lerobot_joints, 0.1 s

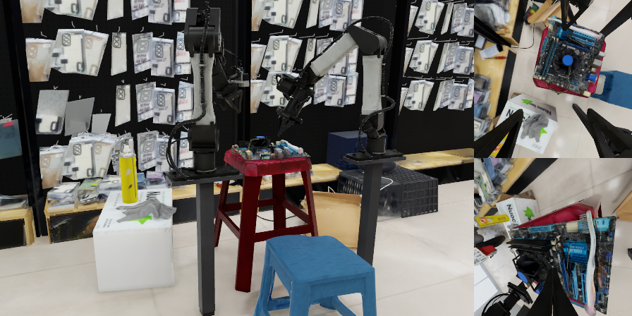R joints 32 94 54 -27 -16 56, 280 -81 515, 18 43 -88, -31 -83 -47, 0. L joints -23 87 73 -61 21 51, 270 126 620, 9 -43 -90, -98 -21 1, 94. Camera -1019 617 784, 90 -36 -25, -37 -93 1
{"right_j1.pos": 32.1, "right_j2.pos": 93.8, "right_j3.pos": 54.2, "right_j4.pos": -27.0, "right_j5.pos": -15.7, "right_j6.pos": 56.1, "right_grip.pos": 0, "left_j1.pos": -23.3, "left_j2.pos": 87.1, "left_j3.pos": 73.4, "left_j4.pos": -60.6, "left_j5.pos": 21.3, "left_j6.pos": 51.3, "left_grip.pos": 100}

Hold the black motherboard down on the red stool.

{"right_j1.pos": 32.5, "right_j2.pos": 94.5, "right_j3.pos": 54.4, "right_j4.pos": -26.9, "right_j5.pos": -16.5, "right_j6.pos": 56.9, "right_grip.pos": 0, "left_j1.pos": -27.9, "left_j2.pos": 94.0, "left_j3.pos": 76.3, "left_j4.pos": -59.3, "left_j5.pos": 26.0, "left_j6.pos": 60.4, "left_grip.pos": 100}
